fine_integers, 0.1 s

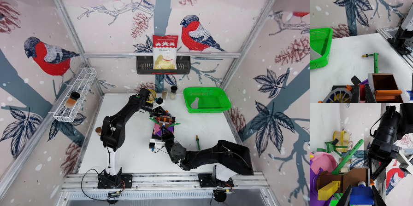R 250 14 197, 95 32 -1, 1 0 100, 29. L 353 -1 226, -20 -92 -33, -98 22 -1, 7. Camera -127 74 901, 65 -1 -76, -1 -100 1
24968,1361,19681,10406,14512,14471,2938,35265,-124,22622,12520,-15770,9040,716

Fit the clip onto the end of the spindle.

24969,1368,19697,10373,14531,14472,0,35273,-101,22526,12597,-15824,8978,2216
